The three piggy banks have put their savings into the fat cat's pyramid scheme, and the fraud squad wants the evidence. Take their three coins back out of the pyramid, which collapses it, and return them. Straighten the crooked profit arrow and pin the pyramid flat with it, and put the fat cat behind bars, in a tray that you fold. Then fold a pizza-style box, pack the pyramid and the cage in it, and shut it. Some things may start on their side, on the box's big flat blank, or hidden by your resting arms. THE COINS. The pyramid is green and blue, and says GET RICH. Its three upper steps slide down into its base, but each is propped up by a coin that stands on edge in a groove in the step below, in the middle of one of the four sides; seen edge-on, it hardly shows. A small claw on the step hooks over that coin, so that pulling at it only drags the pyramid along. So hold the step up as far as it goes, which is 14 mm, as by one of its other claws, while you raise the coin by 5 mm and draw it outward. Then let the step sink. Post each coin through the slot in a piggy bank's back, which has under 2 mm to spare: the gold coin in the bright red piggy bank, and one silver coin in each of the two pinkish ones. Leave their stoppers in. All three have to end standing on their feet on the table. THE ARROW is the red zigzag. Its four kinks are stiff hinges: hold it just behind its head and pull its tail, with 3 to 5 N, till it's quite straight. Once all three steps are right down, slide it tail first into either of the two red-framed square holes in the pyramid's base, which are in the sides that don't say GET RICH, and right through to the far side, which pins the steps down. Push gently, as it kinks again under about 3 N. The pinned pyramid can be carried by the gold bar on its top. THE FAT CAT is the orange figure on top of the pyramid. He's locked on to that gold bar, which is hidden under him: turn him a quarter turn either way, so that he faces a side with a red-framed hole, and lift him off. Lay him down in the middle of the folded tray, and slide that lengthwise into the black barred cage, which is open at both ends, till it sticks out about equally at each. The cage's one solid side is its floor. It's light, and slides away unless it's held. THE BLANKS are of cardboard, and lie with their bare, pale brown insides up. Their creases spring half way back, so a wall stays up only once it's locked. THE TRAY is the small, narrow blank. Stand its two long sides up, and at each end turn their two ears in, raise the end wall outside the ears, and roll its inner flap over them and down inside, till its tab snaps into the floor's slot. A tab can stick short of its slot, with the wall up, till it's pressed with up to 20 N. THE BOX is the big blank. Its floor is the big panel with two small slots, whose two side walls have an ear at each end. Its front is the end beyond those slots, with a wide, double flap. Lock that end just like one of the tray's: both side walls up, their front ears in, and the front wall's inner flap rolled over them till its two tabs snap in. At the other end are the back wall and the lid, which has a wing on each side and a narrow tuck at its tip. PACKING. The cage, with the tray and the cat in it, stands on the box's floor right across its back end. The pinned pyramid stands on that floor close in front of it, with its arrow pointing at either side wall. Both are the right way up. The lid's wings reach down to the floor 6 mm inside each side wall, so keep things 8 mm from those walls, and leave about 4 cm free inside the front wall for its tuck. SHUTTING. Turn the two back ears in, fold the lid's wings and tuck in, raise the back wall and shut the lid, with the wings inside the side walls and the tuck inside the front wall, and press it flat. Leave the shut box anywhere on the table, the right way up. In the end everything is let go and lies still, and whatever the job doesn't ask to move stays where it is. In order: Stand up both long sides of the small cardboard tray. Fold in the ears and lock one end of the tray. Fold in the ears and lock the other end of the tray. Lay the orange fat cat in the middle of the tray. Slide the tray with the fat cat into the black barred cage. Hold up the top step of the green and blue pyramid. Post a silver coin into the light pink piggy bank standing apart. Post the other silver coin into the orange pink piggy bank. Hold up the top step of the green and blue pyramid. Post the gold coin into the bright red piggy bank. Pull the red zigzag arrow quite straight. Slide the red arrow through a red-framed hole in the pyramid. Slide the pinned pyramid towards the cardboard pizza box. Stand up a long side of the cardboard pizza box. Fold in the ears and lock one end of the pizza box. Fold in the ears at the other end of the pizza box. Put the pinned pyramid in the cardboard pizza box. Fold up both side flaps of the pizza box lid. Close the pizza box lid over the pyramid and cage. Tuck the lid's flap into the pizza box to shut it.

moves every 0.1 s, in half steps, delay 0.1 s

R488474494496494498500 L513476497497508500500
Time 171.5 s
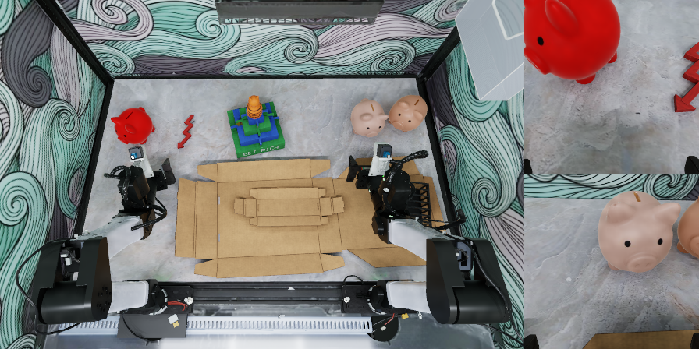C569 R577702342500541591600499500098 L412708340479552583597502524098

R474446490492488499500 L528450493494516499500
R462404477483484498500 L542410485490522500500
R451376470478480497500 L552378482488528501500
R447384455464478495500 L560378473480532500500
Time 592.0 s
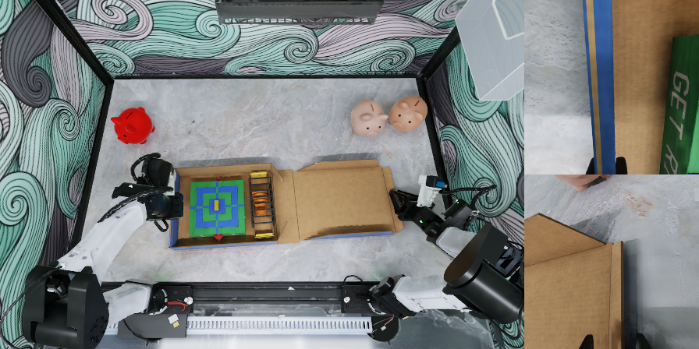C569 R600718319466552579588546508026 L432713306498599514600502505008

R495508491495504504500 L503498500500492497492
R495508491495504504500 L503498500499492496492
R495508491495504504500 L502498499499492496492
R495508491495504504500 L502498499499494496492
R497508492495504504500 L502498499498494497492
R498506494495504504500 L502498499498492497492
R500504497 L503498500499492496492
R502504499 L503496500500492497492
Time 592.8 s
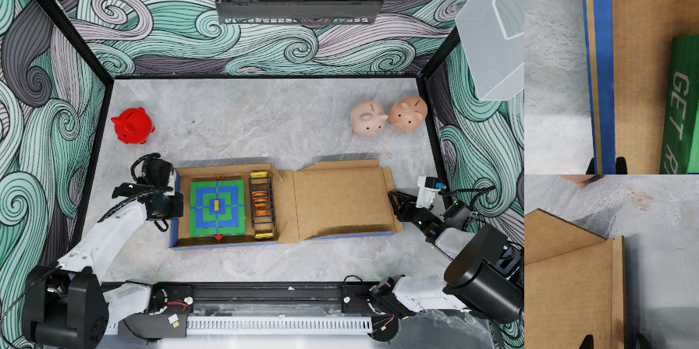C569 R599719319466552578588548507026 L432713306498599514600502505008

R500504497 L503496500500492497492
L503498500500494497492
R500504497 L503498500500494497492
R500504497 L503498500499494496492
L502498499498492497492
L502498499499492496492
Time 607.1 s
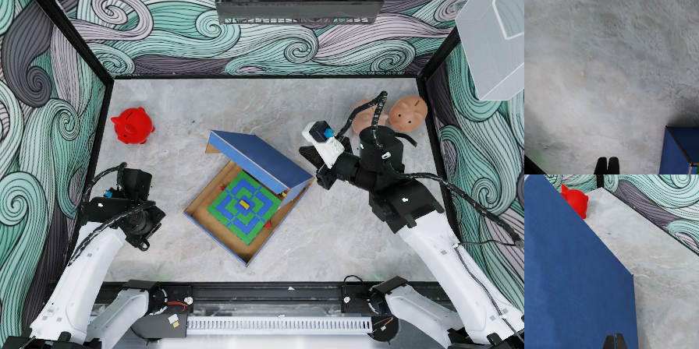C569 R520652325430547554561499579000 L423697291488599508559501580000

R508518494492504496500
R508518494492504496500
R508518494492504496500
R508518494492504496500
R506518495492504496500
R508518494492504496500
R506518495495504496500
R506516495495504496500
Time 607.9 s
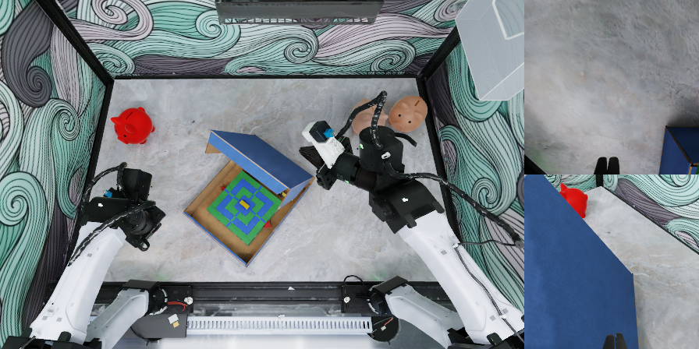C569 R520653325431548554561499579000 L423697291488599508559501580000

R506516495495504496500
R498520478495504496500
R491526459495504496500
R475538441495504496500
R465548436494504495500
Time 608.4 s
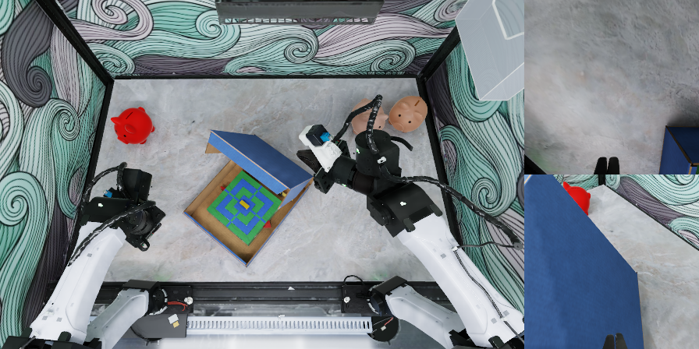C569 R517654320430549553560500580000 L423697291488599508559501580000

R472542454495508496500
R472548464495510494500
R472550464495512494500
R474546467496512495500
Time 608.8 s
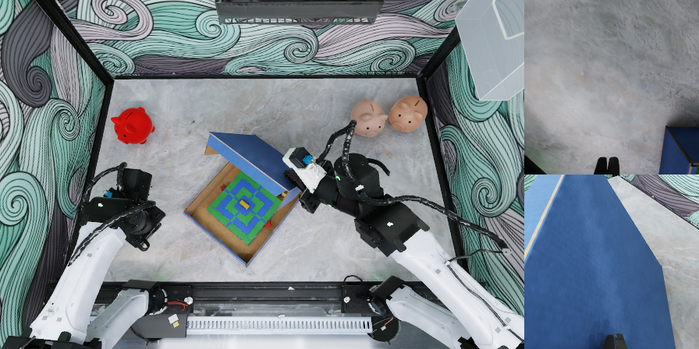C569 R509660311430552550558500581000 L423697291488599508559501580000

R475554471495512494500
R477562480494514492500
R470574478491512489500
R479568486491512489500
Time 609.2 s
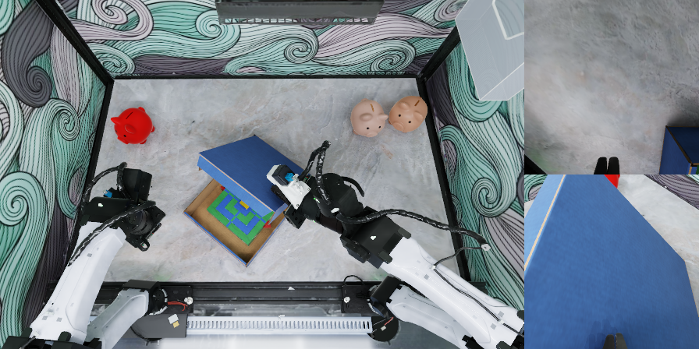C569 R502666305432555548558501581000 L423697291488599508559501580000

R479572486493512488500
R475570484493512488500
R475566484494510489500
R469572486493510488500
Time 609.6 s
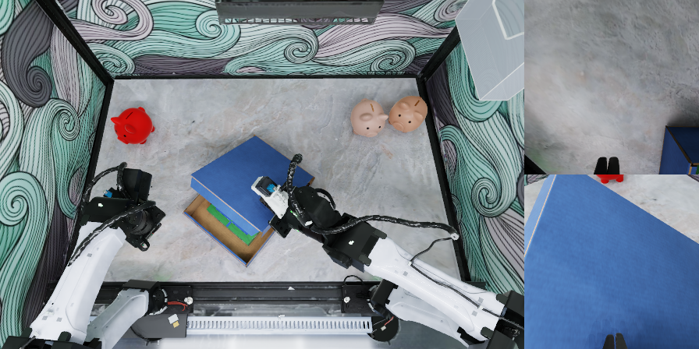C569 R495675300435560546558501581000 L423697291488599508559501580000

R465574491493510488500
R475556494495510491500
R480562500495508491500
R482560509497510492500
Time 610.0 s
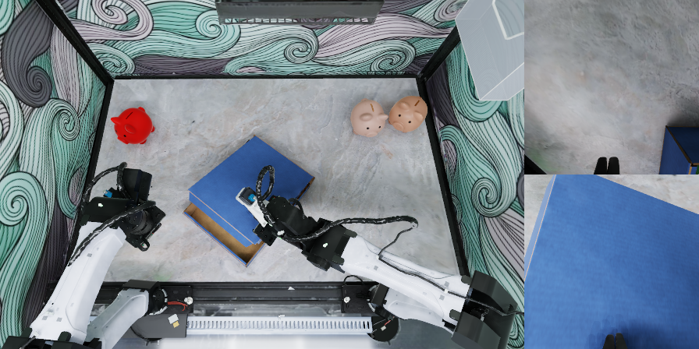C569 R490685298439566544559502581000 L423697291488599508559501580000

R474574512495508491500
R471586508493506488500
R481584508495506491500
R487576510498506494500
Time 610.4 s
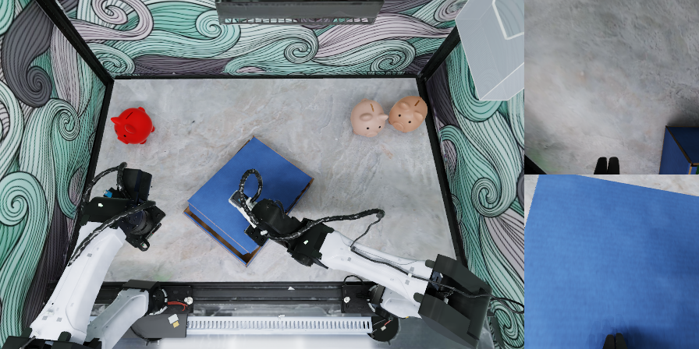C569 R486699299444572541560502580000 L423697291488599508559501580000

R491560512
R499554511
R505546506
R509538505
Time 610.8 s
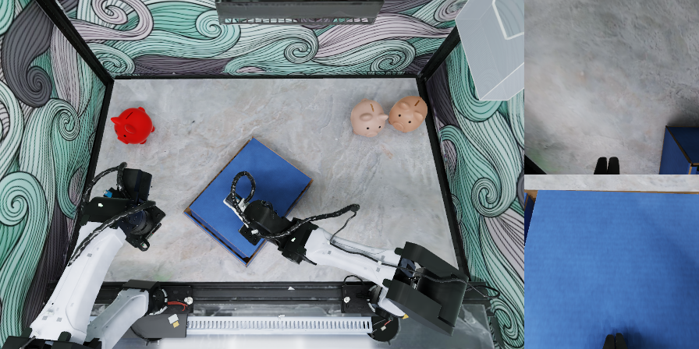C569 R482704300443571541561502580000 L423697291488599508559501580000

R512532503502504496500 L520500490
R516530501501504494500 L542500480
R524516504498504491500 L565502470500500500500
R529500508497504490500 L572502459
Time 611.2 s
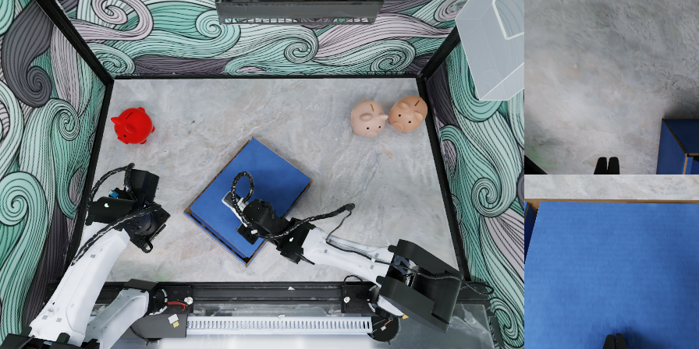C569 R481704301441569542560503580000 L430698290489599509563500578000

R531484511497502487500 L571500455500492500500
R529484508496502488500 L546500464500488503500
R537472522496502488500 L544500466500486503500
R543468532496500488500 L549500465500486503500
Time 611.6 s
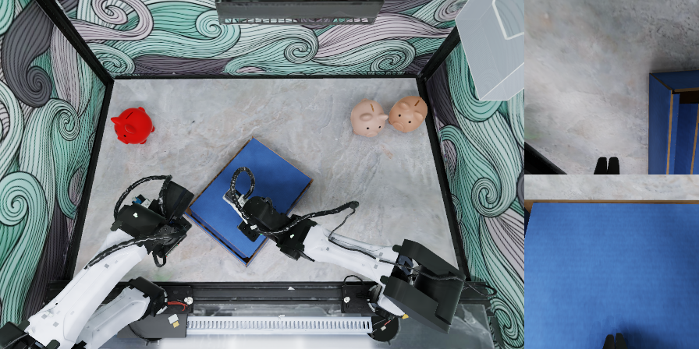C569 R482702303443571541561503579000 L441698285490599509564499576000

R553464545495500484500 L565500460498490504500
R545474531496500485500 L543498471499488506500
R549488533496498485500 L538500480501486504500
R556504540493496485500 L540502486504486502500
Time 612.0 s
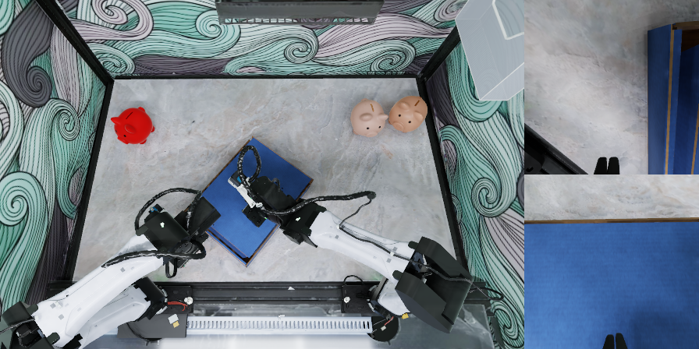C569 R487696311447573542564502577000 L451700279489599507565502576000

R565508554492496483500 L552506485503490500500
R567506570492498483500 L544520498504492499500
R562514563491494482500 L534528511506490498500
R560524555488492481500 L526538518506492498500
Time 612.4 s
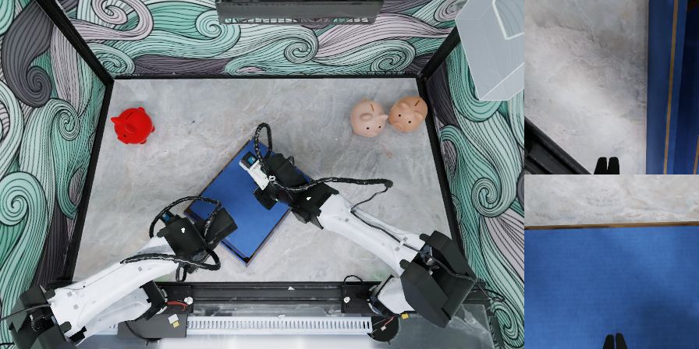C569 R495693324450575542565501576000 L457703277488599507564503577000

R563528552487492480500 L517542515504494499500
R563526552487492480500 L510542513
R561522552485492481500 L510538513
R561524552485492481500 L507528512
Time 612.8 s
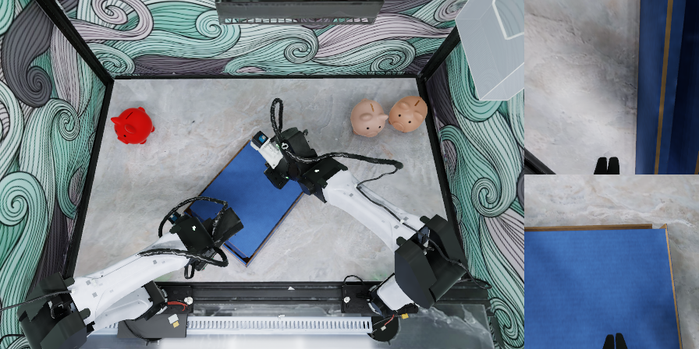C569 R504693337454579540565500576000 L460710278488599507563502578000

R561524549484492482500 L503522510
R561526546484492482500 L502516509
R559540540484492482500 L499512506
R554552534483492485500 L495508504
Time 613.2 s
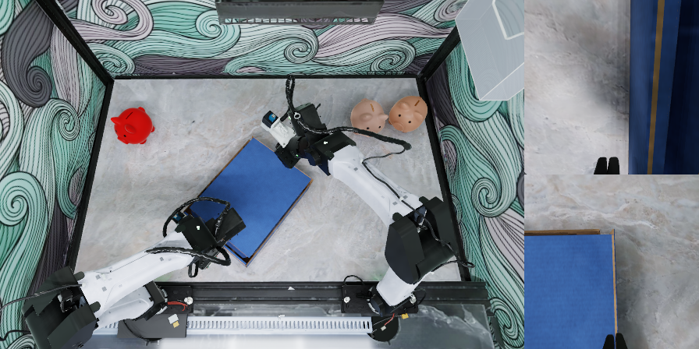C569 R512693349457582538565499576000 L461713279490599508563500578000

R539552510485492487500 L493504501
R525564493484492489500 L492502499
R514564482488492491500 L492502499
R511564484491494495500 L492502499
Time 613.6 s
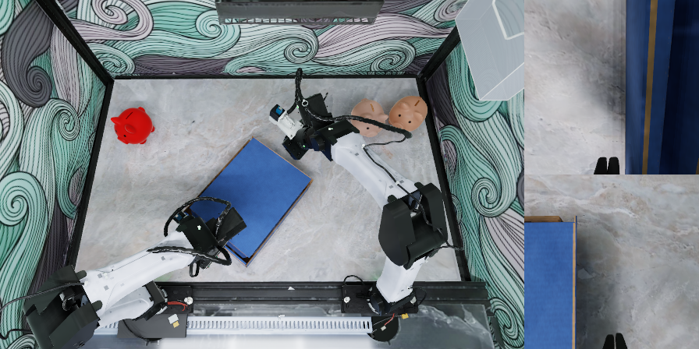C569 R516698353460585535564499577000 L462713280490599508563500578000

R509560483491496495500 L490502500
R509562483491496495500 L490502500
R508558484491496495500 L492502499
R509556483492496496500 L492502499
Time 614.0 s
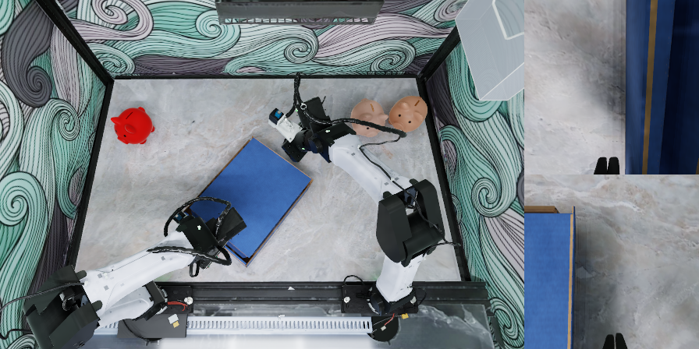C569 R516702353460585534564499577000 L462713280490599508563500578000

R508556481491496495500 L492504499
R510554480491496495500 L490504500
R508552481491498495500 L489502499
R510552480491498495500 L489502499
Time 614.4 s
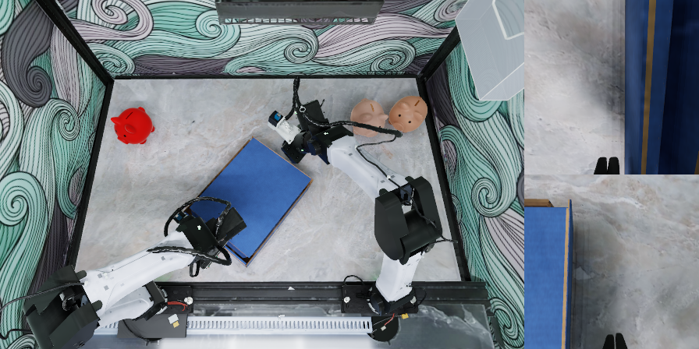C569 R516706354459585534563499577000 L462713280490599508563500578000

R510548480491498495500 L490502497
R512544480491498495500 L490504497
R512538480491498495500 L490502497
R511538479491498495500 L489502499
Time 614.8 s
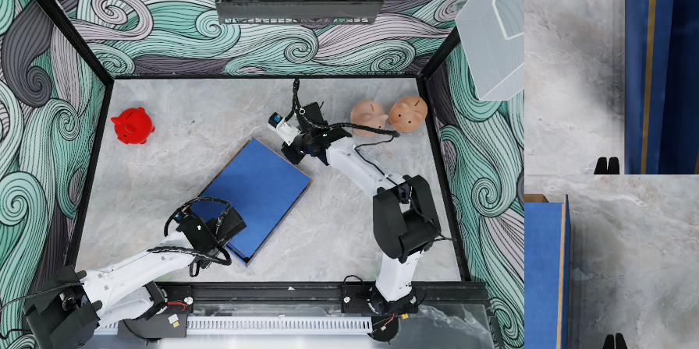C569 R515707354459584535563499577000 L462713280490599508563500578000

R510536477491498495500 L489502499
R512538476491498495500 L489502499
R513536477488498494500 L489502499
R513536477488498494500 L489502499
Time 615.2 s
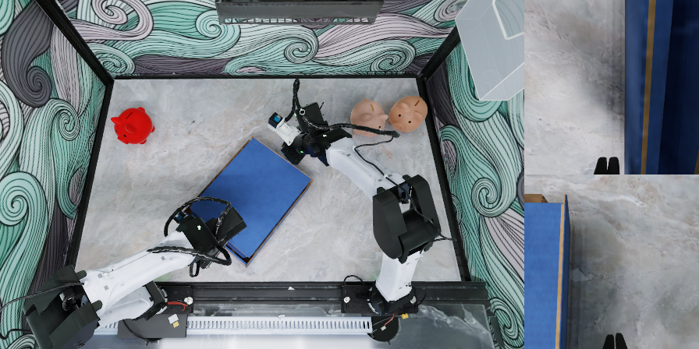C569 R516708354459584535563498577000 L462713280490599508563500578000

R511534479489498493500 L490504497
R510532477491498495500 L490502497
R511532479491498495500 L490502497
R514532479491498495500 L490502500
R513534477489498493500 L490502500
R513534477488498494500 L490502500
R511532479489498493500 L490502497
R513534477489498493500 L490502497
R510534477488498494500 L492502499
R513534477488498494500 L492502499
R513532477489498493500 L492502499
R513532477489498493500 L492502499
R511532479489498493500 L492502499
R513532477489498493500 L492502499
R513532477489498493500 L493500498
R513532477489498493500 L494500499
R513532477489498493500 L496500498
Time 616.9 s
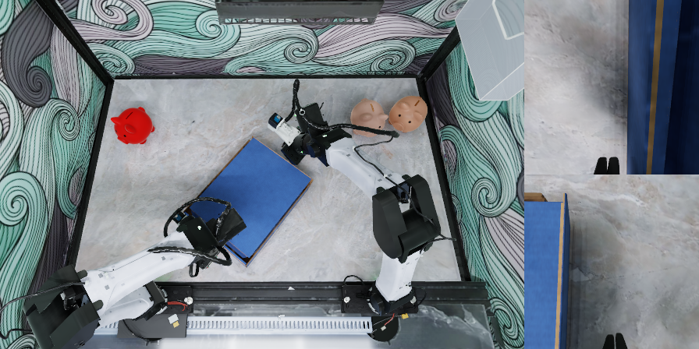C569 R515708354459584535563499577000 L461713280489599509563500578000

R513532477488498494500 L496500498
R518542468484498492500 L496500498
R520546464481498492500 L496500498
R519544462481498492500 L496500498
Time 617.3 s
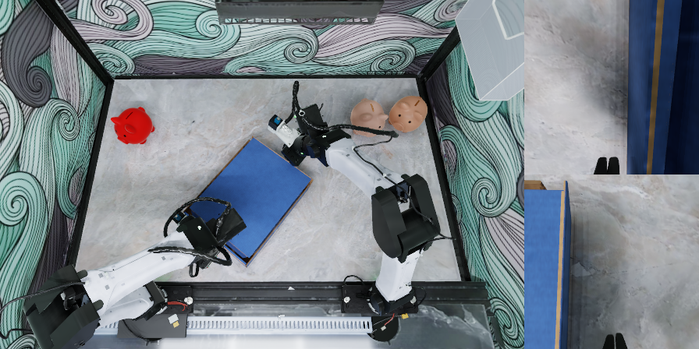C569 R516710352460586532563500578000 L461713280489599509562500578000

R517534469484498492500
R509522483492500496500
R504512492496500498500
R502510496499500498500
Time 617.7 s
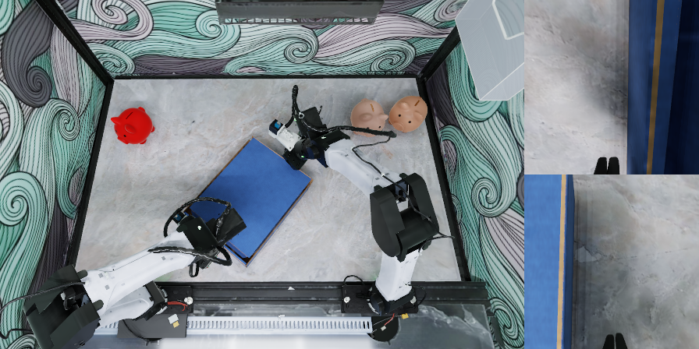C569 R517713350462588529562502578000 L461713280489599509562500578000

R500500503501500502500
R496492508504500502500
R498494507
R498494504
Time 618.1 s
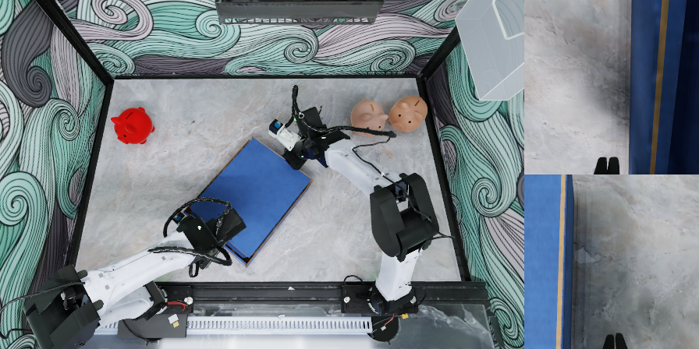C569 R517712350461587529562501578000 L460713279488599508562501578000

R499496506
R500496503
R500496503
R500496503
R500496503
R500496503
R500496503
R500496503
R500496503
R500496503
R500496503
R500496503
R500496503
R498496501
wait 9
R491478502507502502500 L508496507502500499500
R481460502514504505500 L513492513502500496500
R474458492514506505500 L516490518
R471460482514506502500 L520486520504502495500
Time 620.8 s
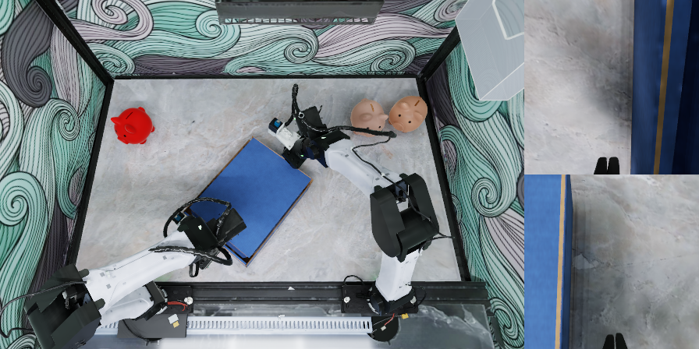C569 R516711352460586532562499578000 L460714279487599508562502578000

R470474468508506501500 L523486523505502494500
R475490458503508500500 L522486521505502494500
R483498462500508500500 L520488522504502495500
R486498463500508500500 L521488524504502495500
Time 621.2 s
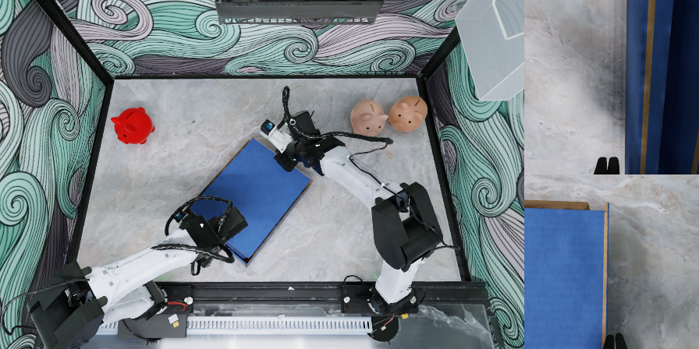C569 R510706348460583538563495578000 L461713280487599508562502578000

R487498464497506500500 L524488527505502494500
R486500463496504501500 L528488529507502492500
R488506461491500502500 L528488529507502489500
R490512462488498501500 L528488529509500488500
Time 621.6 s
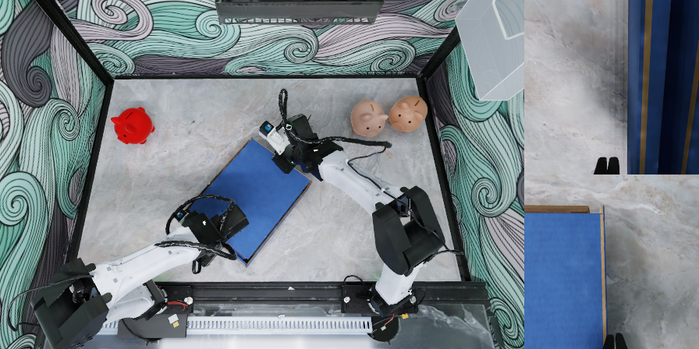C569 R510705348462583541566493575000 L461713280485599506563505578000

R491516459487496500500 L528488529509500488500
R492520458486496501500 L529488528509500488500
R510526474483494501500 L509478505507498489500
R528532491479492499500 L492468483505498491500
R531532494479492499500 L487466480507498492500
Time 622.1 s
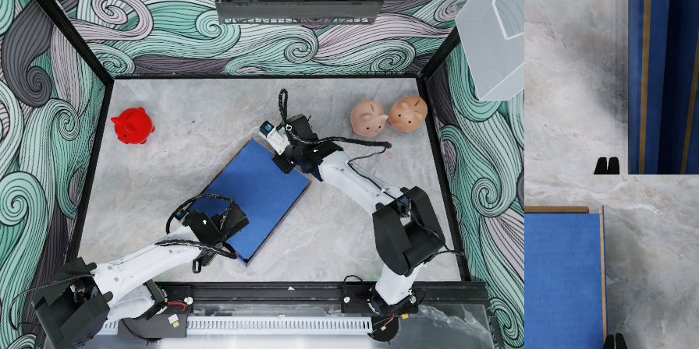C569 R510705348461583540565495576000 L461712281486599507563503578000

R535530506482494496500 L488444481504498495500
R539528515486496495500 L494428489
R540522522489496496500 L503412498500498497500
R532502515490496497500 L527426525
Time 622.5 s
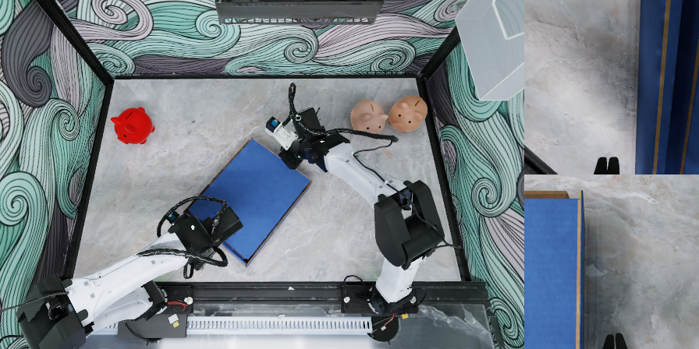C569 R515706352460585535564498577000 L459704279487599508562502578000

R521488501491496495500 L537450545499500498500
R511482489491496495500 L538476549
R512464486490498497500 L534498544
R516446485490498497500 L529508533500504497500
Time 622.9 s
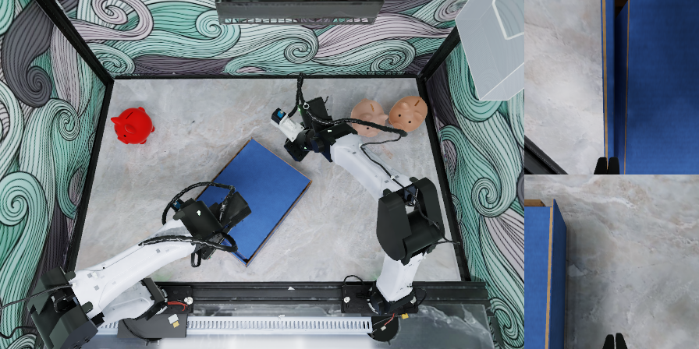C569 R518702354460585534564499577000 L464699285486599507561503579000

R516428485493498498500 L529512531505504494500
R538424478493498498522 L527522528507504492500
R560430463493500498522 L522530521507502492500
R564446458493500498516 L514532515505502494500
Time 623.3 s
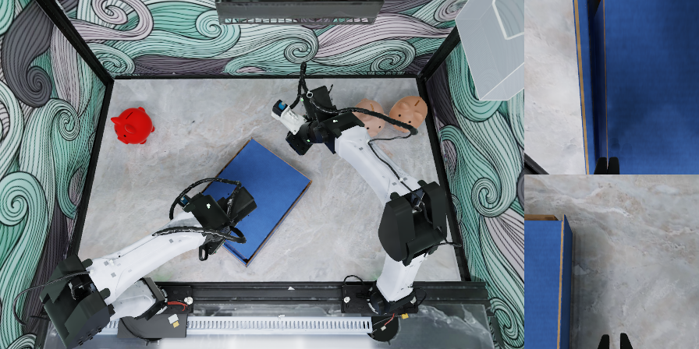C569 R521692354460586533563500577021 L467703287486599507562503578000

R572458452495500496532 L509530511
R573476443493498498531 L510526513504502495500
R581488435490496497516 L510534513
R584490435490496497520 L507538509
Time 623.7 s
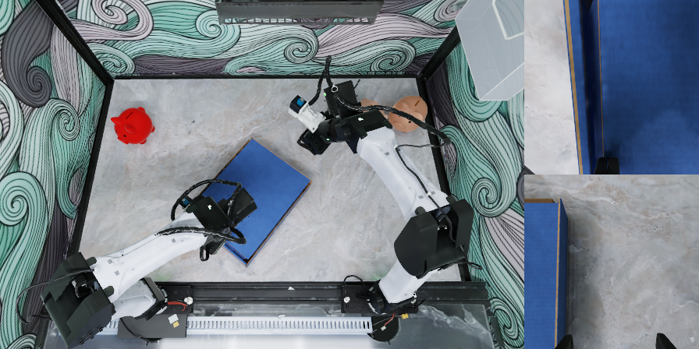C569 R530685351461585535564499577052 L466704287487599507562503578000

R582488439493496498520 L507542509
R561492445493494498519 L507542509
R543496451493494498509 L507542509
R522504463492494499500 L506524508500502500514
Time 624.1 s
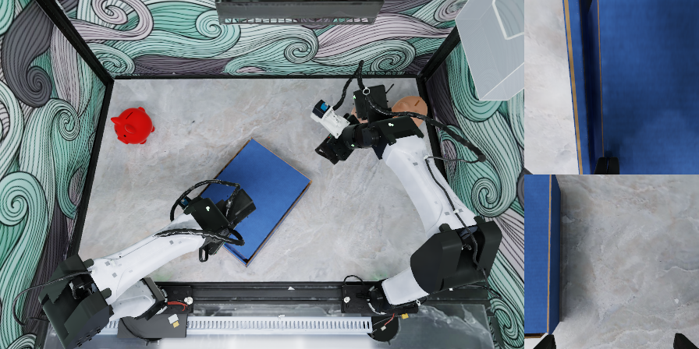C569 R543681345462585535565498576080 L466704287488599508562501578000

R510512467492496499500 L504506505500502500512
R506514472492498499500 L502478503500502500533
R505512474493498501500 L505448506505502496523
R504508476493498501500 L509438508505502494513
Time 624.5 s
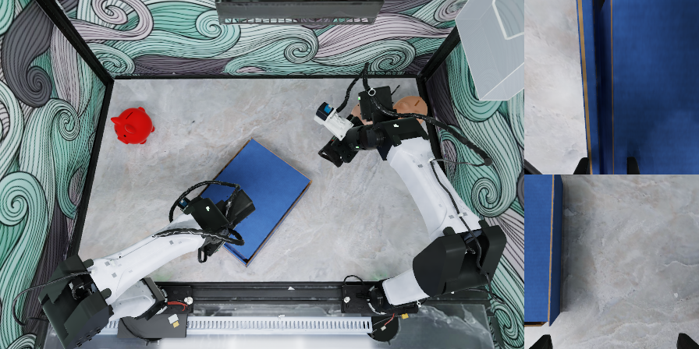C569 R544681344461586534563498577080 L465703286486599506562504578034

R504506476493498501500 L505418504504502495524
R506506478493500501500 L498414497504502495524
R504506479493500501500 L494416492503502498514
R504506479 L493434491
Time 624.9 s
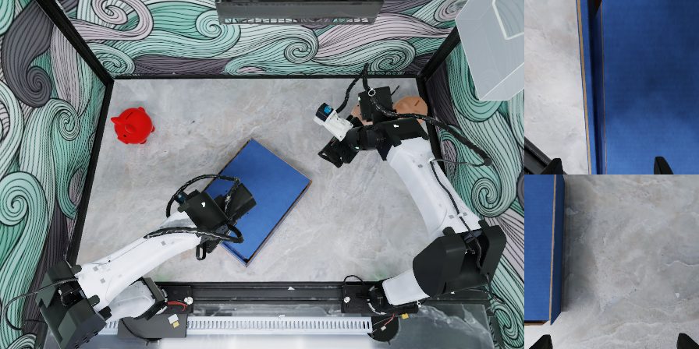C569 R544681343461586533563499578080 L466693287488599508562501578058

R505506481 L490444490500502500516
R505506481 L492450493502500499515
R505506481 L496450495502500496508
R504506479 L498454497
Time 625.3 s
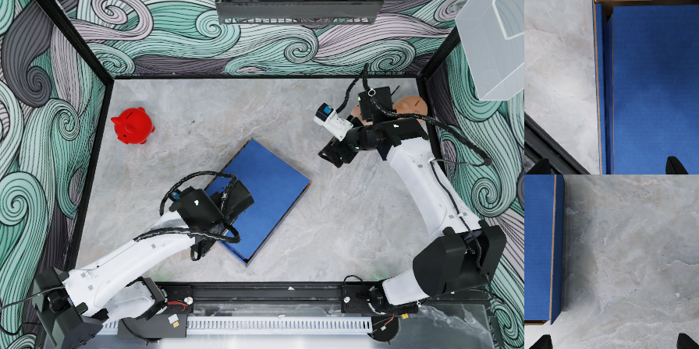C569 R544681343461586533563499578080 L465687286486599507562503578073

R505506481 L499458496
R504504482 L500464497
R505504484 L500464497504502495507
R503504485 L502462499504502495507
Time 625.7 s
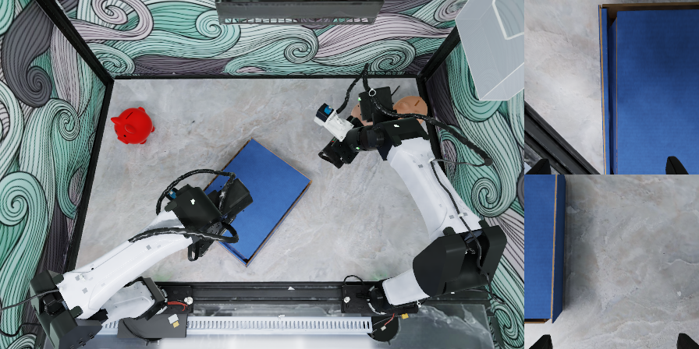C569 R544682343461586532563500578080 L464685285486599507562504578076

R503504485 L502460499504502495500
R503504485 L504466499505502494500
R503504485 L502474499504500495500
R503504485 L503480500504500495500
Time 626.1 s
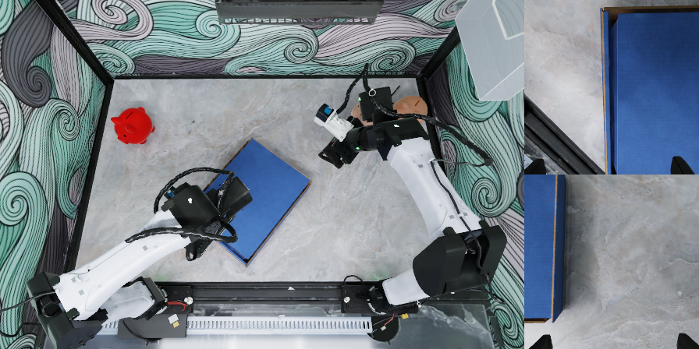C569 R544682343461586532563500578080 L464682285485599506562504578080

R503504485 L504480499505502494500
R503504488 L506480501505502494500
R501502492 L506480501505502494500
R502502496 L506480501505502494500
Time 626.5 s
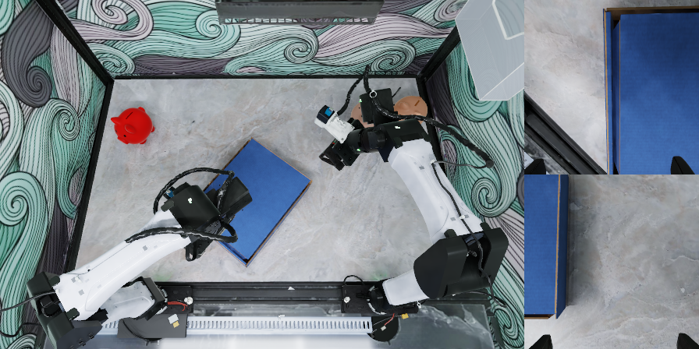C569 R544682341461587531563501578080 L464682285485599506562504578080

L506480501505502494500
L507480502505502494500
L507482502505500494500
L504488502
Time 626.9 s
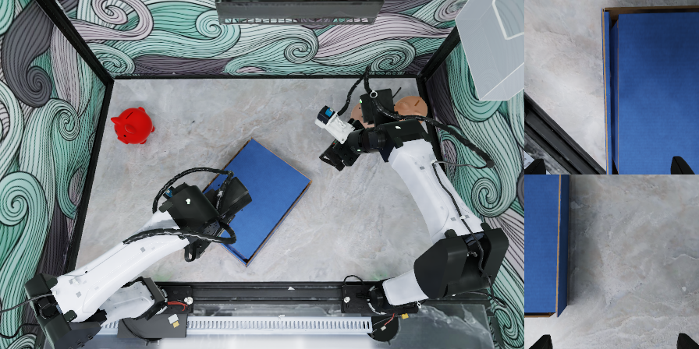C569 R545682341461587531563501578080 L464680285487599508562502578080

L503494500
L503494500
L503494500
L503494500
L503494500
L503494500
L501494502
L501496502
hold
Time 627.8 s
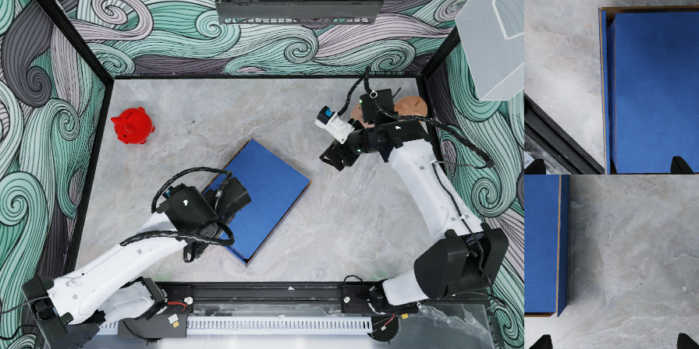C569 R545682341461587531563501578080 L465680285488599509562501578080

hold
hold
R479512519503502498484 L500516497500500497484
R458524538505504496484 L499532496502500496484
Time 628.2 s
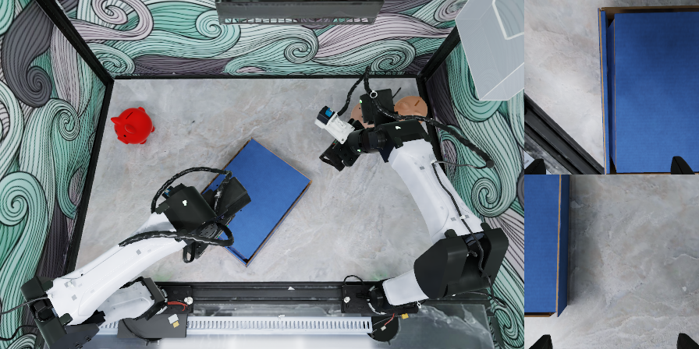C569 R545682341461587531563501578074 L465680285488599509562501578074

R457528546506506495491 L501536494502500496491
R444536549505506496483 L497544490500500497483
R441534551504508499484 L499546488500500497484
R433528554507508499475 L493550485500500497475
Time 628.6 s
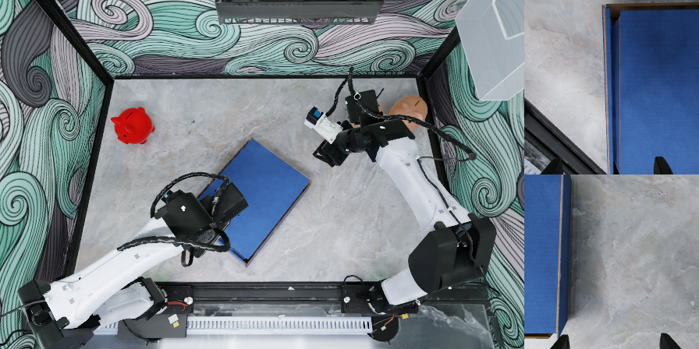C569 R538686343462587530562500578053 L463684284489599509563500578053

R426526555507508499483 L494550482500500497483
R426526555507508499475 L495548484499498496475
R427528552506508501484 L495550484499498496483
R427530552506508501475 L495550484499498496475
